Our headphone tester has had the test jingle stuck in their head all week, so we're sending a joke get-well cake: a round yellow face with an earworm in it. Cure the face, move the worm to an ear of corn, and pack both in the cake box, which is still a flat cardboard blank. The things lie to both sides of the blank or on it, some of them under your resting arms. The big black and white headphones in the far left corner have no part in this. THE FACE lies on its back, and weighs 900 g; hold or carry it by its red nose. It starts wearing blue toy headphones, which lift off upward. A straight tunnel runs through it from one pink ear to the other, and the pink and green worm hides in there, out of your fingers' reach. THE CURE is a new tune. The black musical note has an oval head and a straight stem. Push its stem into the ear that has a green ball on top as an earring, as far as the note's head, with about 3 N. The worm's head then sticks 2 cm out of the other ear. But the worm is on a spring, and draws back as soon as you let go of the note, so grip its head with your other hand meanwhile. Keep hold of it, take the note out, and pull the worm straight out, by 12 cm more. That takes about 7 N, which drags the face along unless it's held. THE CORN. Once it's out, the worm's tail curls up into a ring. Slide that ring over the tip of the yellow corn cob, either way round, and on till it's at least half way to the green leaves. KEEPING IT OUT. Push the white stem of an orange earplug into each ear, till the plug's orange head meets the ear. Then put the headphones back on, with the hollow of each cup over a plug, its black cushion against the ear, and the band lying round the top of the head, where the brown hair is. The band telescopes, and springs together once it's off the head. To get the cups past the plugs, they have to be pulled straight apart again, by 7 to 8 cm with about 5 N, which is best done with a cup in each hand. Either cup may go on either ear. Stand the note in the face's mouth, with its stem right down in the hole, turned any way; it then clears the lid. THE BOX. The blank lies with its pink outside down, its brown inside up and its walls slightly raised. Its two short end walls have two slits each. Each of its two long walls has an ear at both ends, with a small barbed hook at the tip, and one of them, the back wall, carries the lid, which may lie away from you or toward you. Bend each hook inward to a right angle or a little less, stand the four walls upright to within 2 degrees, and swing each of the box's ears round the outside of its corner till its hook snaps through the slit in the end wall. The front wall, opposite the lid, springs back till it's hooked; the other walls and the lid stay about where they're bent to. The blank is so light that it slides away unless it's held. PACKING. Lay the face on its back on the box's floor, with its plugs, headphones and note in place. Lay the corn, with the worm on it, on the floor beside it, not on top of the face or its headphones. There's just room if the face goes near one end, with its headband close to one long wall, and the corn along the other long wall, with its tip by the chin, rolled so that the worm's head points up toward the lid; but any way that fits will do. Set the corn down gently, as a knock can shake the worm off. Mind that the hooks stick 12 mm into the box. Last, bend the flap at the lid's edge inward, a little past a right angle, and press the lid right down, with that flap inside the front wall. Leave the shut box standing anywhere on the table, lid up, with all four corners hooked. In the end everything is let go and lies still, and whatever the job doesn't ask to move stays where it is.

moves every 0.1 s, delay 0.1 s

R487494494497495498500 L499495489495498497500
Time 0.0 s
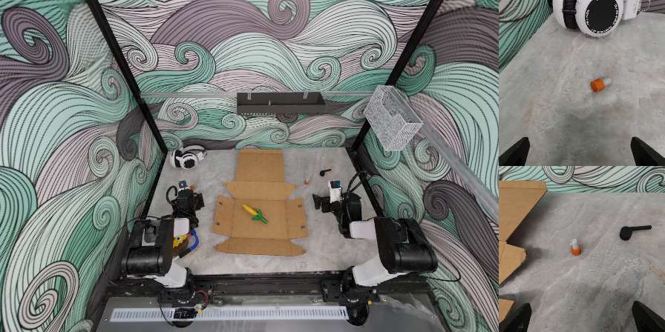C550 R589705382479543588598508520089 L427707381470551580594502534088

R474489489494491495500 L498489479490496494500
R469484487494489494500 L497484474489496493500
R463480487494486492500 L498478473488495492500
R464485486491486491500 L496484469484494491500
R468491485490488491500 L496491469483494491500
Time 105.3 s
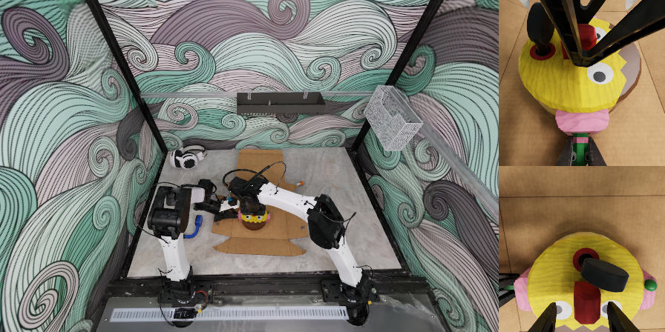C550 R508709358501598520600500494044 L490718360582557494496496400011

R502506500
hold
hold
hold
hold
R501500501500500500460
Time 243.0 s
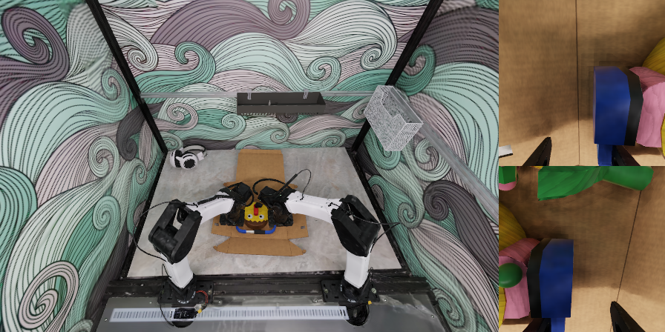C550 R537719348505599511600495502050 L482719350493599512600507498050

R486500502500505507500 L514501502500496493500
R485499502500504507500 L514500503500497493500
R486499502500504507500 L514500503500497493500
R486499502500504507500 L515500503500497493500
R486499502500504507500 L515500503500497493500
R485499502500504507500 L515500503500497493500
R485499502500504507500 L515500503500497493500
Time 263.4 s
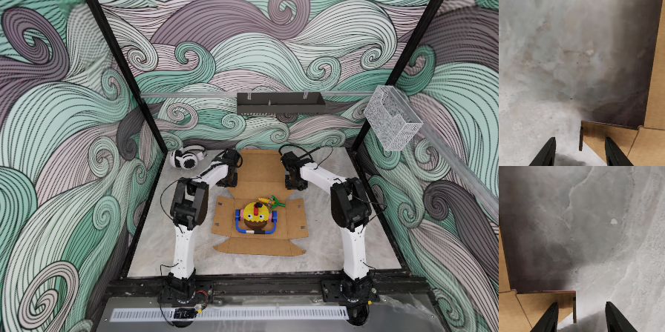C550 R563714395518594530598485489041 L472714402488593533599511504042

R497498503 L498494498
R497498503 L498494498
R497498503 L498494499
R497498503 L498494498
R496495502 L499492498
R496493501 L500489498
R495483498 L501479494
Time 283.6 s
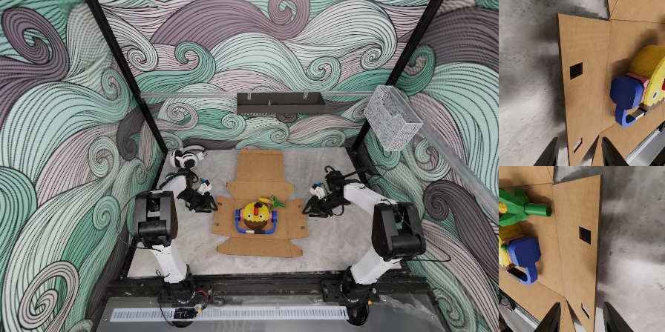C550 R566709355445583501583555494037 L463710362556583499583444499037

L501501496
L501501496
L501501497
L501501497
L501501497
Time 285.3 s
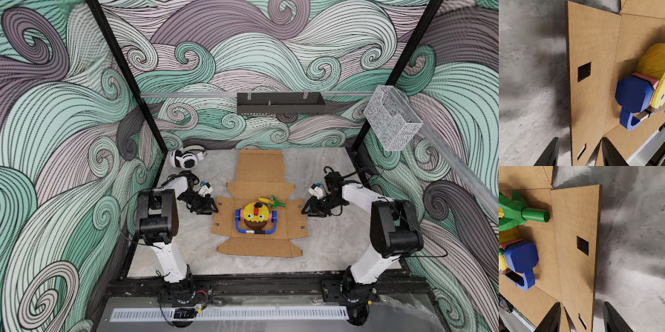C550 R565712356444583502582556495037 L464714361557582496582443501037

R487506500 L513506505
R486497500500501500488 L512495506503499500488
R487491498499501500488 L512488505502498500488
R487487498499501499483 L513482504502498500485
R483481499499501500489 L516476504503499499490
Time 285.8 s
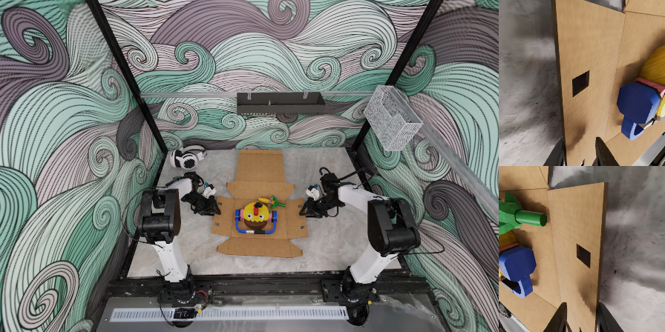C550 R563715356445583502583555494023 L466717361556583495583444502024

R479477499500500498487 L522472504503500500487
R475475500501500497492 L527468503503501499492
R473475500501499494500 L530470503504501503495
R473479500500500492500 L530475503503501506500
R475484500500501489493 L529480502503500510492
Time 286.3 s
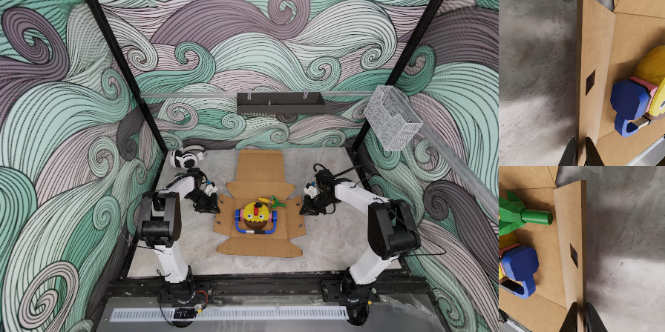C550 R560710356454589501589546494007 L468712361548588496588452502008

R477488500500501488494 L527484502503500512493
R479492500499502486500 L524490502502498515495
R484497500499502483500 L516497503502497519500
R489500500498502480500 L511500503502497521500
R490501500498502479500 L511501503502497522500
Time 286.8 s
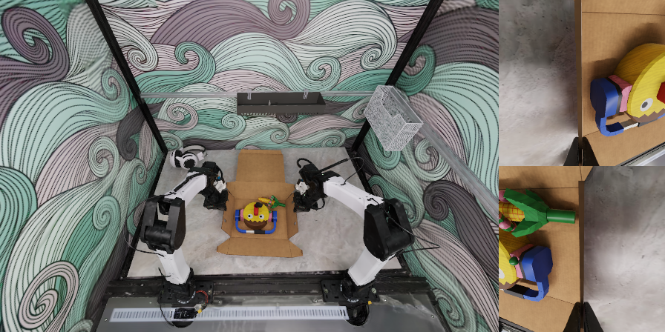C550 R553705357469595501595531495002 L476706360533594496594466498002

R491502500499502480498 L511502504502498521499
R492503499499502482498 L509502504502498520499
R494503499499502485498 L507503504502498517499
R494503499499502486498 L506503504502499516499
R494504499499502486498 L506504504502499516499
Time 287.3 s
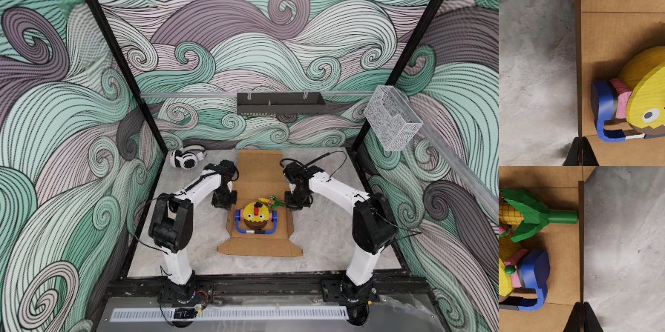C550 R549704357489599499599511495002 L480704360512599498599488499002

R495504499499502486498 L506504504502499516499
R497504499499502489498 L503504504502499512499
R499504499500502492498 L501504504502499508499
R501504499500502495498 L499504505502499505499
R501504498500502496498 L499504505502500504499
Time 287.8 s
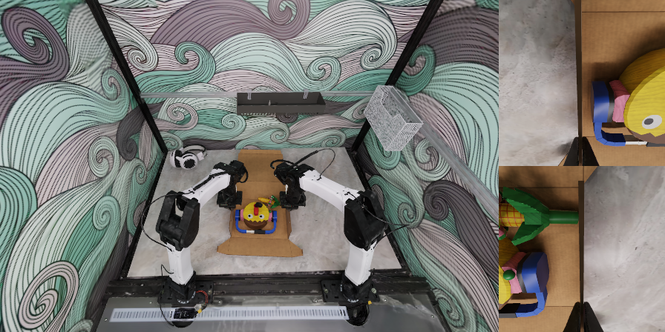C550 R548704357500600499600500495002 L482704360501600498600499499002

R501504498500502497498 L500504505502500504499
R501504498499502497498 L500504505502500504499
R501504498499502497498 L500504505502500504499
R501504498499502497498 L500504506502500504499
R500504498500502497498 L500504506502500504499
R500504498500502497498 L499504505502500503499
R501504499500502497498 L499504504502500503499
R501504498499502497498 L499504504502500503499
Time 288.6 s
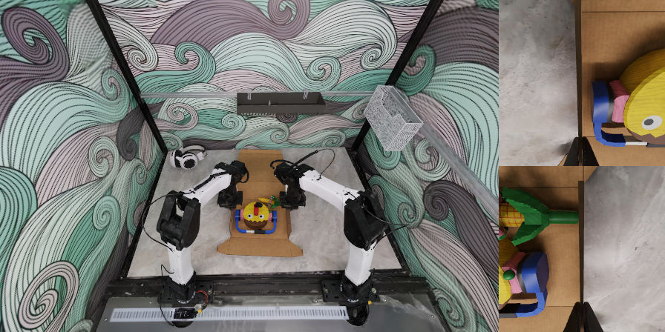C550 R548704357500600499600500495002 L482704360499600498600501499002

R501504498499502497498 L498504504502500503499
R501504498500502497498 L499504504502500503499
R500504499500502497498 L499504504502500503499
R500504499500502497498 L499504504502500503499
R501504498500502497498 L498504504502500503499
R501504498500502497498 L499504504502500503499
R501504498499502497498 L499504504502500503499
R501504498499502497524 L498504504502500503525
R501504498500502497524 L498504504502500503525
R501503499500501497518 L499503504502500502518
L498499504
L498497504
L498497503
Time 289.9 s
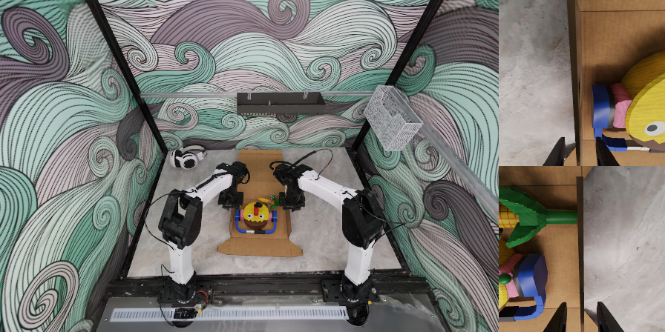C550 R548705357501600497600499494026 L482706360498600497600502498026

L497497503
L497497503
R501498501 L497497503
R502498502 L497497503
R501490501 L497489503
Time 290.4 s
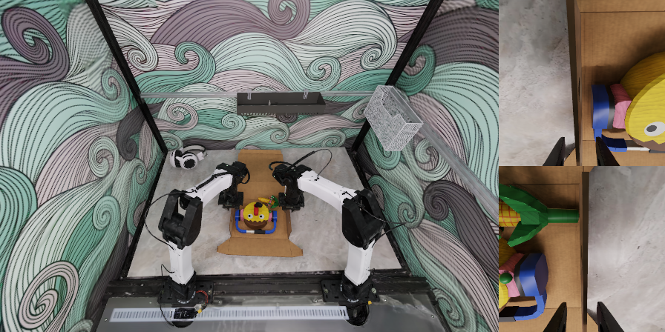C550 R547705357501600498600498494026 L482706361498600498600502498026

R501481501 L498480502
R501469501 L499468502
R502462500 L500457503
R505463506501502504500 L499456511503498494500
R508466513501503510500 L498460516502497489500
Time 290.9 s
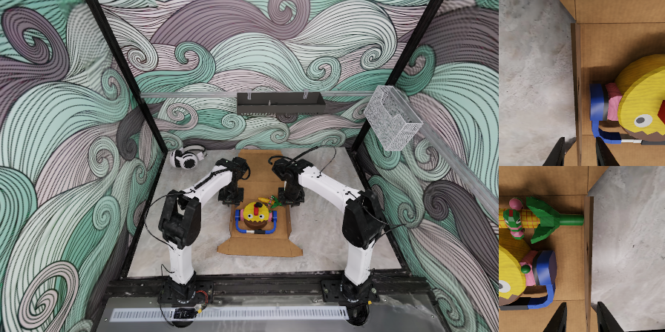C550 R545697359500600501600500494026 L483699363498600500600502498026

R510472522502503516500 L498466524502496482500
R510472530504503522500 L497471530502496477500
R506474534506502525500 L500478534502497475500
R500474536508501528500 L505483535502498473500
R496475539511500529526 L509486537503499471526
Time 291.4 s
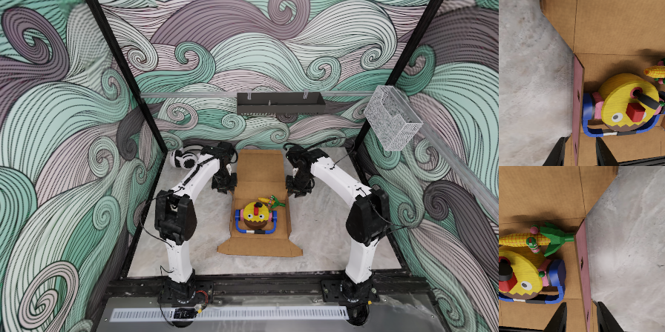C550 R550691369483598502597517485026 L481689373518598504598481506026

R495476541512500530526 L510485540505499470526
R495479542513500531538 L510485543507499469537
R495483543512500531525 L511485544508499469524
R495488543512500530525 L511486544509499469526
R494494541511499529512 L511485545509498469514
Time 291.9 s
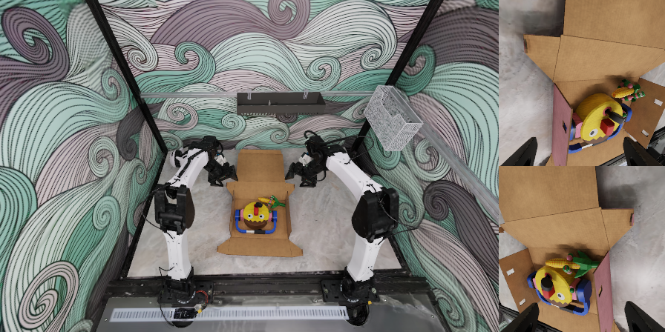C550 R551686384453587515585549482078 L481689387547588507587452512078

R495498540510499528507 L511484545510498469507
R495497540510500529500 L510482545511498469500
R497496540511501528500 L509483544510498470500
R497496538511501528500 L508483543510497470500
R498499536511501526500 L507486542510497472500
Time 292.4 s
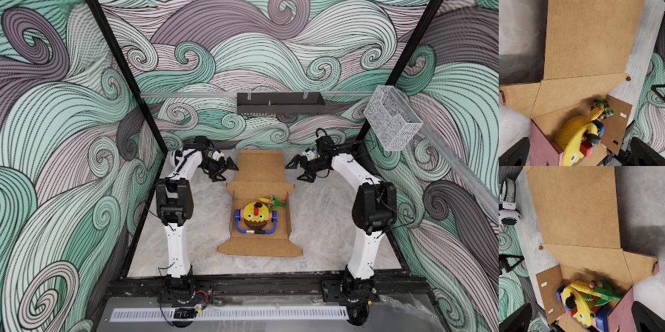C550 R551688398431568524566573483088 L483691401571569514568428514088

R498502535511501525500 L506489539510498473500
R499505533511500524500 L505495536510498474500
R501507532511500523500 L504501534509498475500
R502509531511500522500 L502506531508499476500
R503510529512501521500 L501508531509499477500
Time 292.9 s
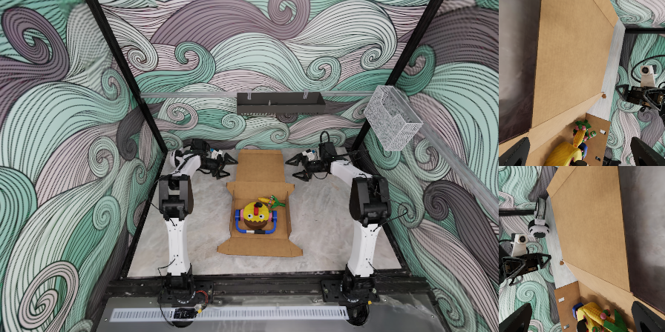C550 R551696410418548531545588484088 L484696413585549522546413515088

R503509526512500519500 L500506529510499479500
R503506522512500517500 L500502525510500481500
R503500519512499515500 L499496522510500483500
R503493513511499511500 L499489516510501487500
R504492510510498509500 L498488513509502489500
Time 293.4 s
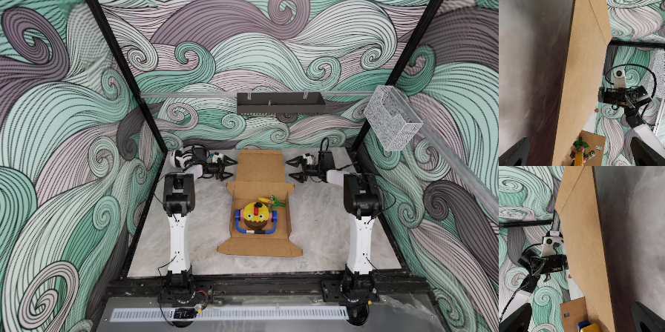C550 R550705418412531536527595486088 L485706422591532528529405515088

R505493508509499508500 L497488511509502490500
R505497507508499507500 L497491510508502491500
R506500507507499506500 L497493509507502491500
R506500506507499506500 L496494507507502492500
R506499506508499506500 L496495506507502492500
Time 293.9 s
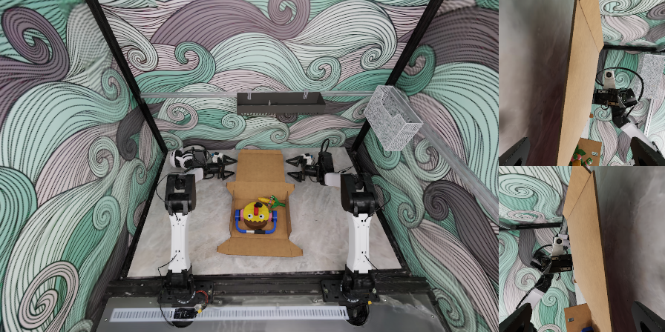C550 R550706421410523538520597488088 L486707426592524530521403513088

R506497506508499505500 L496495506506502493500
R506494505508499504500 L496493505506502494500
R506491503508498503500 L496490503506503496500
R506489502508498502500 L496487501507503497500
R506489502508498501500 L496487501507503497500
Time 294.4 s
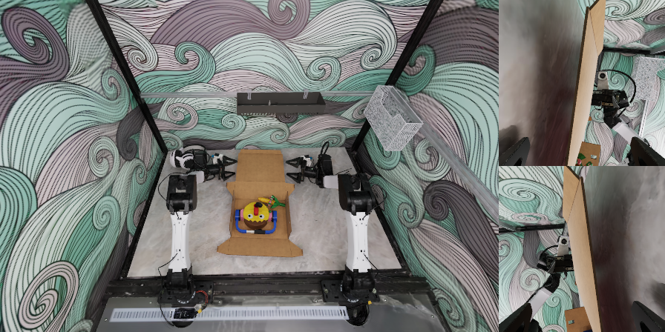C550 R550709423410519539516598489088 L486709427593520531517402513088

R506491502508499501500 L495487501507503497500
R506491502507499501500 L495488501507503497500
R506491502507499501500 L495489501506503497500
R506492501507499501500 L495489501506503498500
R506492501507499501500 L496490501506503498500
